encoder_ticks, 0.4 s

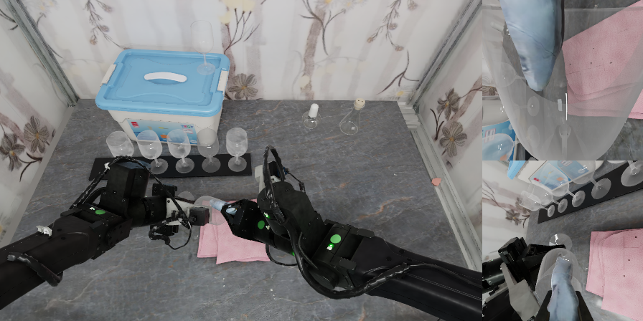R joints 52 81 46 3 0 60, 257 27 165, 52 67 -53, 11 -67 -73, 21. L joints -22 79 37 -5 24 76, 304 120 100, 45 -60 -66, -80 6 -60, 7. Camera -6 -2 712, 58 2 -81, 2 -100 -1
2644,2968,2574,2080,2050,2732,21,1802,2946,2472,1996,2318,2907,7

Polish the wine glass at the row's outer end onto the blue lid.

2619,2974,2572,2077,2063,2211,0,1802,2945,2471,1996,2319,2907,0
